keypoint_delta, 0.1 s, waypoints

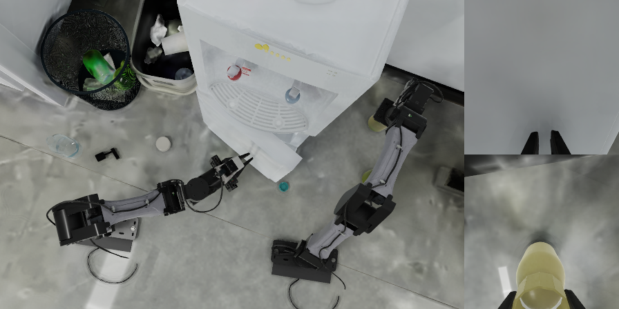R 467 1319 298, 17 94 28, 86 0 -50, 39. L 44 1236 158, 82 14 55, 55 4 -83, 12. Camera 1447, 0 99 14, 100 0 0

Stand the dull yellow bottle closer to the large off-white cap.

R500498498533499482465499522 L555495538489493523477495525
